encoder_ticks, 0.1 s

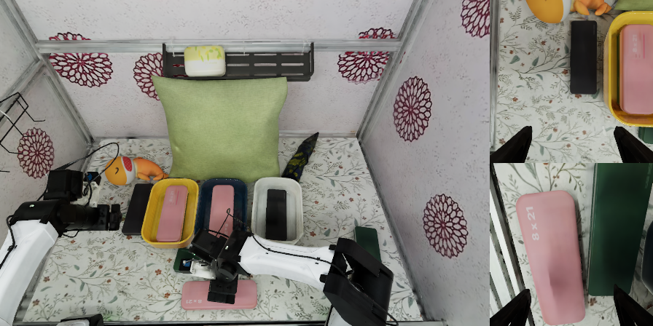R joints 63 94 62 -47 -4 -21, 141 -8 76, 5 20 -98, 99 -11 3, 86. L joints 4 68 59 -53 1 4, 285 319 174, 45 1 -89, -1 -100 -2, 86. Camera -108 -69 878, 64 -1 -77, -2 -100 0
2762,3114,2756,1515,2005,1812,86,2097,2818,2720,1448,2055,2088,86

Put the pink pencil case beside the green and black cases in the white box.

2778,3140,2761,1525,1984,1791,86,2126,2799,2702,1445,2092,2123,86
